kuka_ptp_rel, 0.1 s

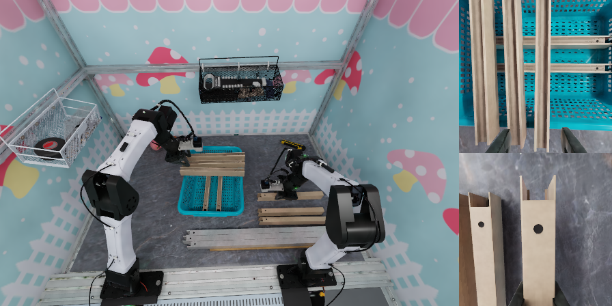R joints 0 93 61 -56 -19 -90, 285 -250 68, 3 32 -95, 100 -1 3, 19. L joints -16 119 125 -86 24 76, 394 125 203, 3 -43 -90, -100 4 -5, 44. Camera -90 -22 795, 65 -3 -76, -4 -100 1

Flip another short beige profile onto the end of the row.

R: PTP_REL {A1 0.01, A2 -0.04, A3 0.02, A4 -0.07, A5 0.02, A6 -0.05}
R: GRIP(0.0)
L: PTP_REL {A1 -0.03, A2 0.04, A3 -0.14, A4 0.06, A5 -0.05, A6 -0.02}
L: GRIP(43.5)
